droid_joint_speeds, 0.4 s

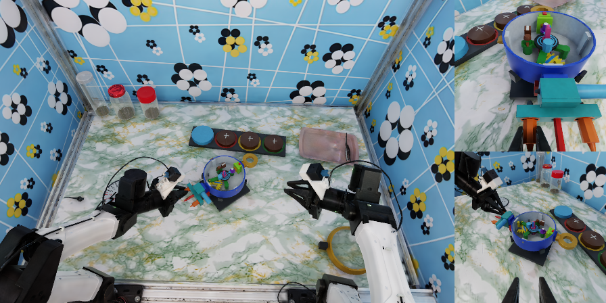R joints -10 57 41 -34 -65 -48, 250 -198 213, 44 83 -33, 88 -47 0, 19. L joints -21 77 25 18 28 17, 293 111 90, 51 -69 -50, -80 -60 2, 12. Camera -93 -31 884, 56 1 -83, 2 -100 1

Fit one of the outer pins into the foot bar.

[0.00, 0.00, 0.00, 0.00, 0.00, 0.00, 0.81, 0.00, 0.00, 0.00, 0.00, -0.01, 0.01, 0.71]
